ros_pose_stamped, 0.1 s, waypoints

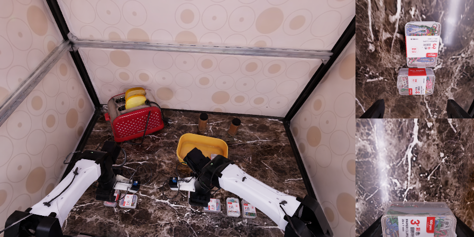R 217 -29 108, -1 23 -97, 100 0 -1, 68. L 207 290 92, -3 1 -100, -100 0 3, 74. Camera -44 24 859, 65 4 -76, 8 -100 2
right_pose: {position: {x: 0.2171, y: -0.0290, z: 0.1080}, orientation: {x: -0.704, y: -0.701, z: -0.078, w: 0.085}}
right_gripper: {position: 0.0679}
left_pose: {position: {x: 0.2073, y: 0.2896, z: 0.0923}, orientation: {x: 0.707, y: -0.707, z: -0.014, w: 0.005}}
left_gripper: {position: 0.0743}

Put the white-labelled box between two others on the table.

right_pose: {position: {x: 0.2190, y: -0.0216, z: 0.0725}, orientation: {x: -0.725, y: -0.679, z: -0.088, w: 0.071}}
right_gripper: {position: 0.0264}
left_pose: {position: {x: 0.2069, y: 0.2891, z: 0.0925}, orientation: {x: 0.707, y: -0.707, z: -0.015, w: 0.005}}
left_gripper: {position: 0.0738}
